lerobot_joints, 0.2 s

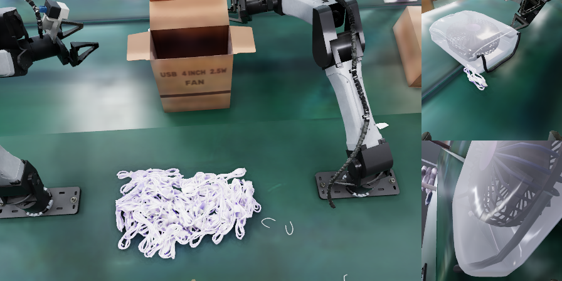R joints 16 153 124 -11 -62 26, 554 -92 74, 11 94 -31, 43 -33 -84, 82. L joints 2 97 48 20 55 25, 411 278 149, 53 -80 -28, -83 -55 1, 85. Camera -235 -30 809, 43 -1 -90, -6 -100 -2
{"right_j1.pos": 15.6, "right_j2.pos": 153.1, "right_j3.pos": 123.8, "right_j4.pos": -11.0, "right_j5.pos": -61.6, "right_j6.pos": 25.5, "right_grip.pos": 88, "left_j1.pos": 2.4, "left_j2.pos": 97.2, "left_j3.pos": 47.6, "left_j4.pos": 20.2, "left_j5.pos": 55.2, "left_j6.pos": 24.6, "left_grip.pos": 91}

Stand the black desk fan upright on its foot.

{"right_j1.pos": 16.0, "right_j2.pos": 154.0, "right_j3.pos": 127.6, "right_j4.pos": -13.7, "right_j5.pos": -59.4, "right_j6.pos": 40.5, "right_grip.pos": 92, "left_j1.pos": 2.4, "left_j2.pos": 97.2, "left_j3.pos": 47.6, "left_j4.pos": 20.2, "left_j5.pos": 55.2, "left_j6.pos": 24.6, "left_grip.pos": 92}
